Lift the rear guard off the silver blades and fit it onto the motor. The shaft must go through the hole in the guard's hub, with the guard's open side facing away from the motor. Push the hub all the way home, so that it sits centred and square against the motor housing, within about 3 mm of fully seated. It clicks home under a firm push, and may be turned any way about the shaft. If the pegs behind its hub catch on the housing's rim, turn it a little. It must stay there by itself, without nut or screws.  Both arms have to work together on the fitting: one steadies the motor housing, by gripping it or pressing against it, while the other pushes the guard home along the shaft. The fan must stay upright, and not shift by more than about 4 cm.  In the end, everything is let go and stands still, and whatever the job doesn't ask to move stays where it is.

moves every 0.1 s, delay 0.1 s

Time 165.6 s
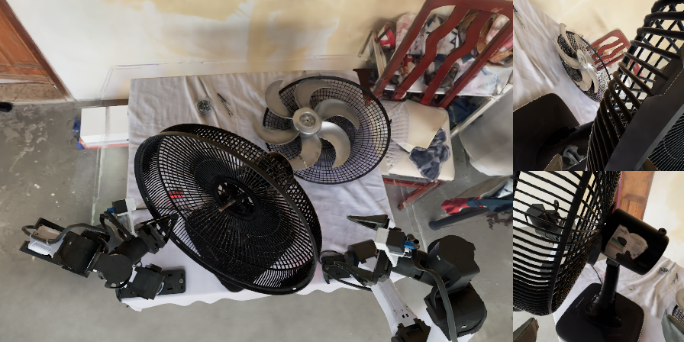C567 R551681285409519537537497593092 L456719311566519573549416478051

L500498500
R498500508499500499481 L496497498498501503500
R496500515498500498481 L491496496496502505500
R493502530497499496473 L486496486492505508500
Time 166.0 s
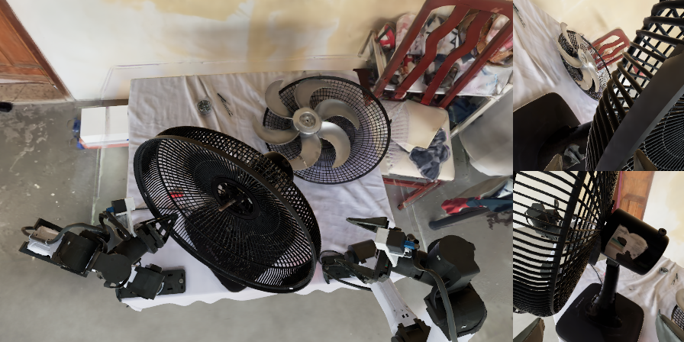C567 R551681285409519537537497593078 L455718311566520573549415479051

R489505543495499494481 L487498475489510510500
R487510552493499493473 L483480481500509511500
R487513552494499492481 L483461491512508510500
R487515548494499492473 L484441501522505510514
